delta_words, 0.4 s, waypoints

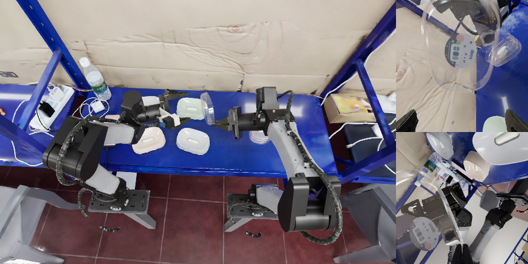R 68 648 386, -90 39 17, 11 59 -80, 3. L -30 659 461, 97 2 24, 11 85 -52, 93. Camera 848, 2 88 48, 100 -2 0

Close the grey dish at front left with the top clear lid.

R left 3 up 8 near 4 ccw 1 tipleft 2 close 3 L right 2 up 5 tipaway 1 cw 1
